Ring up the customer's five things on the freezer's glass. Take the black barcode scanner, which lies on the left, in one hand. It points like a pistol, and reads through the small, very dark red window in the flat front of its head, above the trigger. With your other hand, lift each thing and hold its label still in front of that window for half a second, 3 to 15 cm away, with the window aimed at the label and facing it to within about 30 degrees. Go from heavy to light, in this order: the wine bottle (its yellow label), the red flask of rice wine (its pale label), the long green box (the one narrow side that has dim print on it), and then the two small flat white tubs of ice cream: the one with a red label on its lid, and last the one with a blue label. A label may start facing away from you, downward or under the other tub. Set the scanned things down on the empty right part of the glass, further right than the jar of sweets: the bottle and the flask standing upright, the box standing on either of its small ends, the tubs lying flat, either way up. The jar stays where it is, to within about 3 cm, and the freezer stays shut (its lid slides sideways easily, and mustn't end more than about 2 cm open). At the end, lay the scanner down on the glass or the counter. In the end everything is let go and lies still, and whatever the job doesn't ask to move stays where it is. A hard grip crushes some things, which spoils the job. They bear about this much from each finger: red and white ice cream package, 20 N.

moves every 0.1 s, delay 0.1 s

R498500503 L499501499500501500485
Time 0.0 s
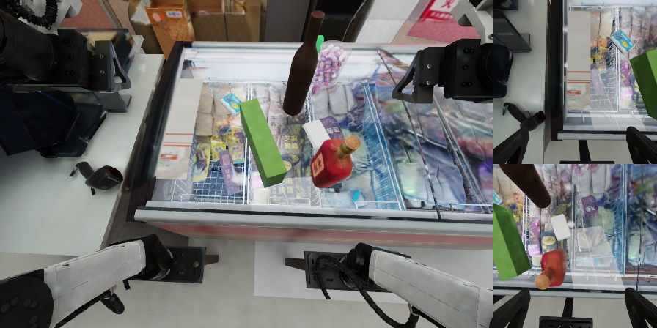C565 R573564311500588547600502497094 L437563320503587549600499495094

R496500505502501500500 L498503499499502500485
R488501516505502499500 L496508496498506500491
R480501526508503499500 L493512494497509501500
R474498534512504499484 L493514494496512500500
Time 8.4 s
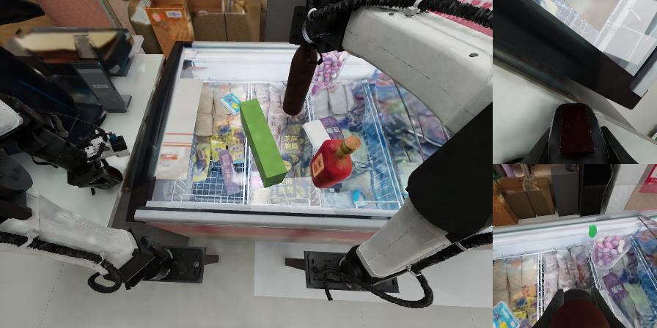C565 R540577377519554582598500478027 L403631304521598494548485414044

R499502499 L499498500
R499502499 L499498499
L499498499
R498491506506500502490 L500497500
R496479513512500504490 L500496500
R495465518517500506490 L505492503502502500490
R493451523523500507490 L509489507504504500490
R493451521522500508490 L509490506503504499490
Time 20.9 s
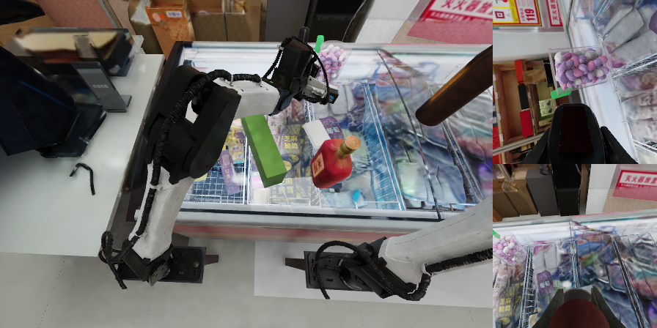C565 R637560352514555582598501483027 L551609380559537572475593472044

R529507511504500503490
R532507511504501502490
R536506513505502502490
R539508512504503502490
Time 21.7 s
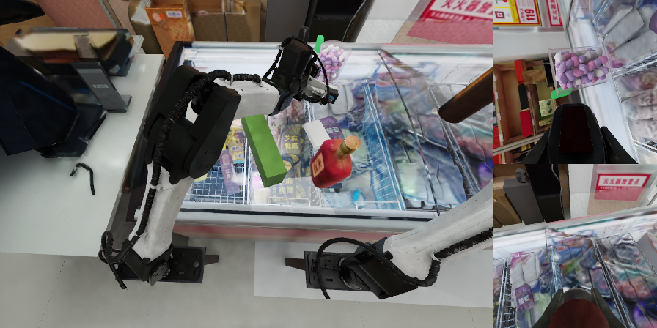C565 R660564355525552582596501471027 L551609380559537572475593472044

R505518507503498502490
R503524508503497502490
R500525507502497502490
R497517505502497502490
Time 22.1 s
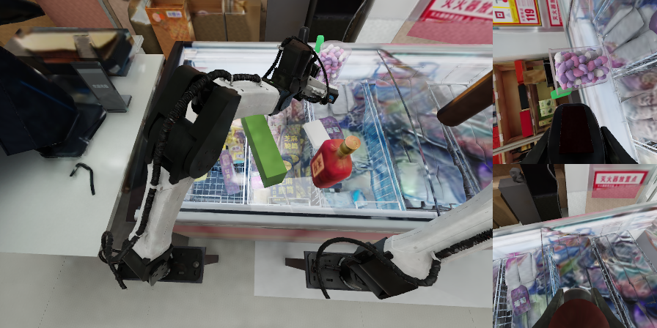C565 R662570355525553581595502469027 L551609380559537572475593472044

R496505504504497500490
R496496504506496498490
R495499503505496498490
R492502500503496500490
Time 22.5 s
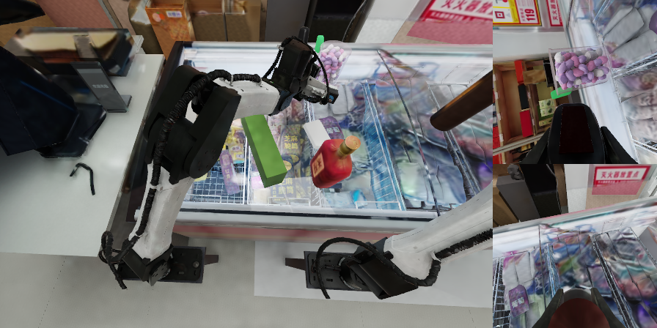C565 R664575356526552581595502469027 L551609380559537572475593472044

R490505499502496502490
R490505498501496502490
R490505498500496502490
R490505498500496503490
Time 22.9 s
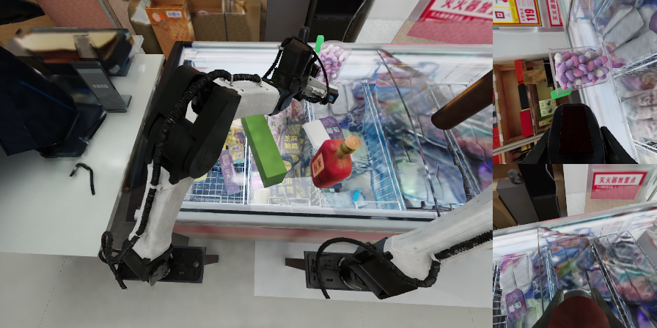C565 R664575357527550583595501468027 L551609380559537572475593472044

R490506498500496503490
R489506498500496503490
R489505498499496503490
R490506498499496503490
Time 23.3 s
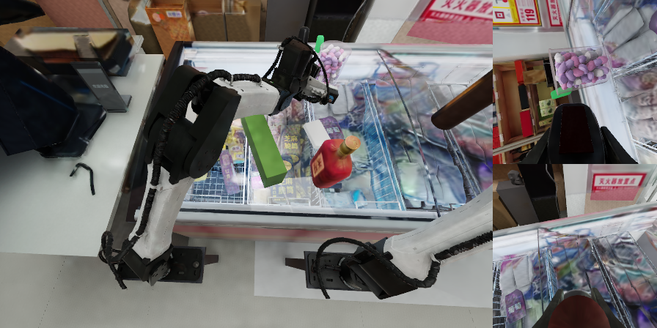C565 R664575357527549583595501468027 L551609380559537572475593472044

R491505498499496503490
R491505499499497503490
R493506499498498503490
R495505499498499503490
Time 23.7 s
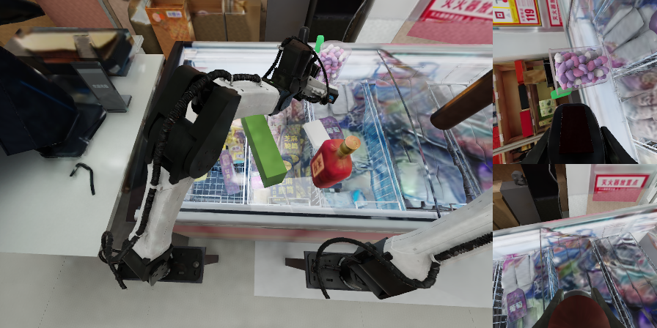C565 R663575356525548584596501471027 L551609380559537572475593472044

R497505498498499503490
R497505498498499503490
R497505498498500503490
R498505498498500502490
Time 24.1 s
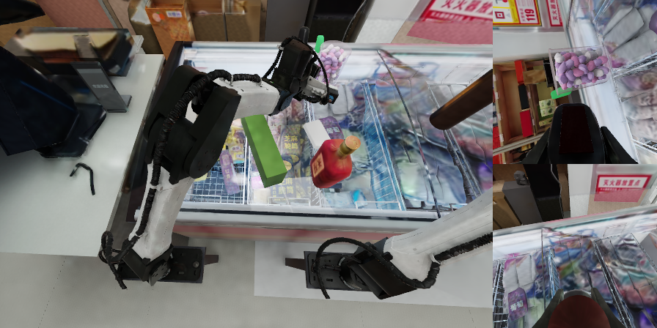C565 R663575356524548584596501472027 L551609380559537572475593472044

R498505498498501502490
R499505498498501502490
R499504498
R500504498
R500504499
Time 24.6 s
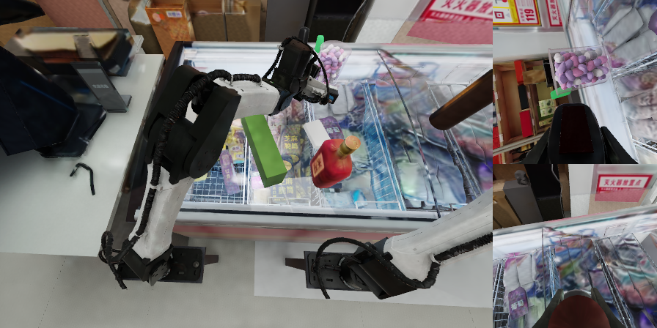C565 R662575356524549584596501472027 L551609380559538572475593472044

R500504499
R500504499
R501504499
R501504499
R501504500
R501504500
R501504500
R501504499
R501503500499501502540
R501504500499501502540
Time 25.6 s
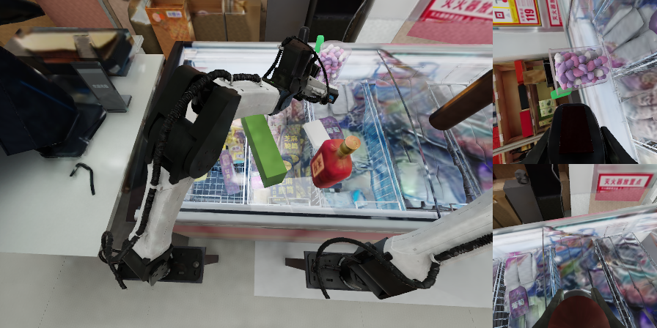C565 R662575356523549584596502472032 L551609380559537572475593472044

R501506500499500501540
R501522500496500502512
R503533502494499504506
R503535502494499504500
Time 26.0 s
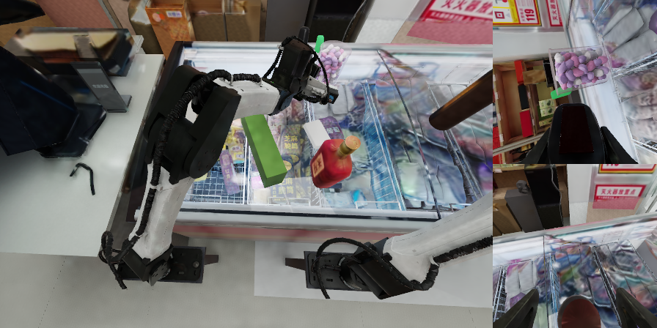C565 R661567356526544586596501471077 L551609380559537572475593472044

R503534502494499504500
R503533502494499504500
R502528499495500504500
R500518494496500503500
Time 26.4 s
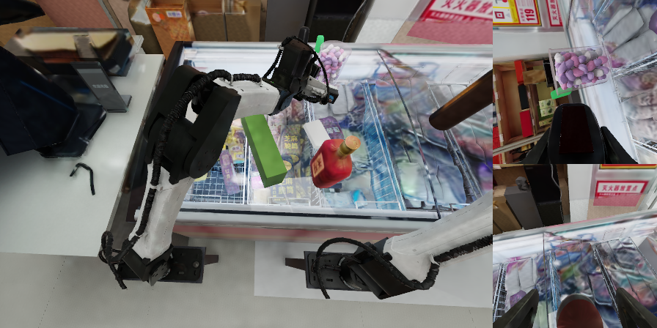C565 R662571356524547585596502471077 L551609380559537572475593472044

R496499481
R494481470
R493476472
R491459467503500496500
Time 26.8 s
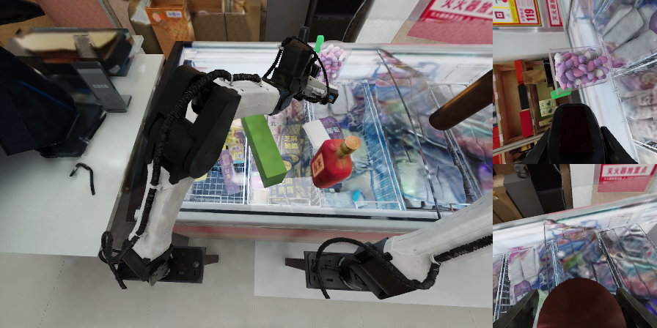C565 R661581351521554581595507471077 L551609380559537572475593472044

R488449466505499494500
R477456466505495495500
R469465467504493496500
R461476469502490496500
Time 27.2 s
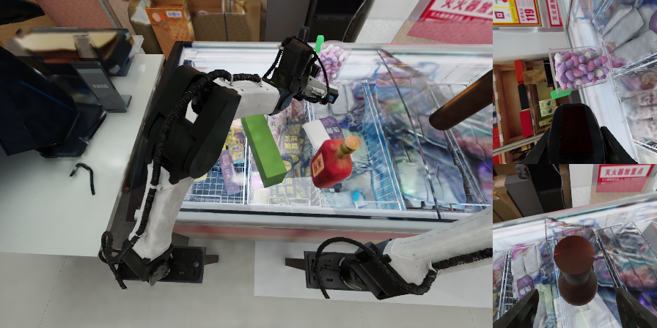C565 R658574344521552582596505472077 L551609380559537572475593472044

R456482472502488496500
R456484474502487496500
R455484474502487496492
R455484474502487495492
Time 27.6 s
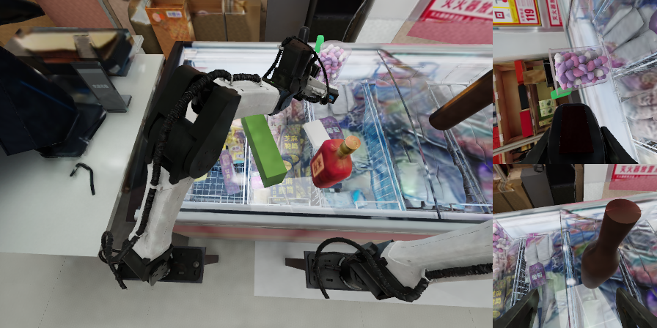C565 R646575337512554583598505482075 L551609380559537572475593472044

R453486473502487495500
R464484479503490496500
R464485479503490496500
R462488478503489496500
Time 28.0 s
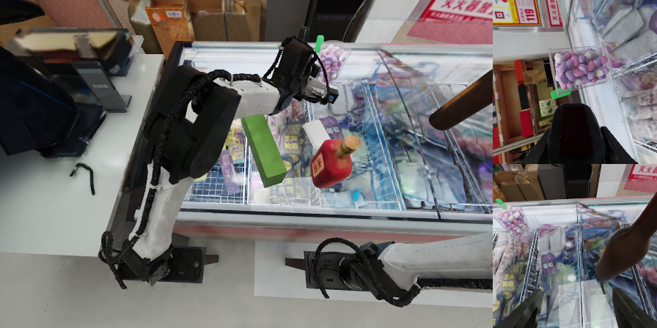C565 R634576331504554584600504493070 L551609380559537572475593472044

R455492474502488497500
R464488479503490497500
R464488479503490496500
R462491477503490496500
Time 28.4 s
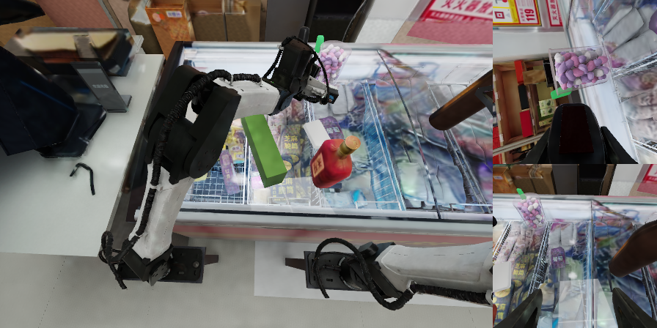C565 R624577326496555584600502503070 L551609380559537572475593472044

R455495473502489497500
R464491479503491498500
R463491479503491498500
R461495478503491498500
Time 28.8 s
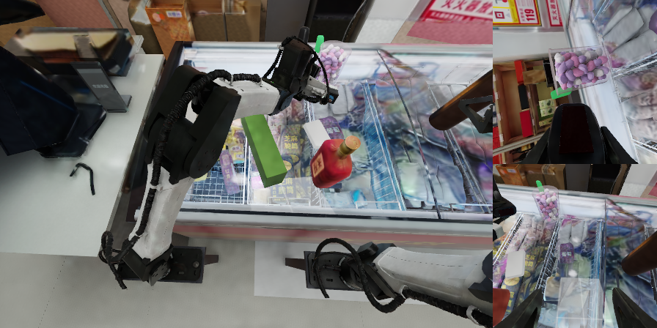C565 R614579320490555583599500512070 L551609380559537572475593472044

R454499474502490499500
R463494479502492499500
R462493480503491499500
R459497479502490499500
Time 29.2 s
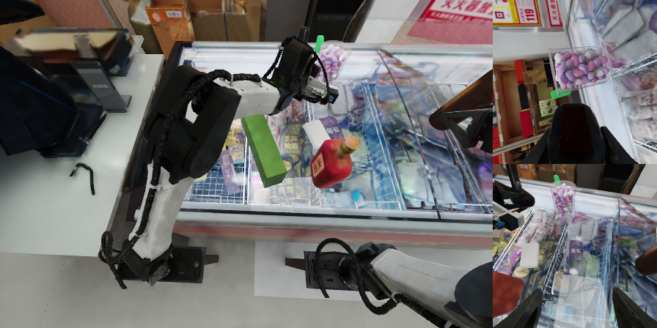C565 R604580315485555582598499519070 L551609380559537572475593472044

R452501475502489500500
R461497479502492500500
R459497480502491500500
R457499479502490501500
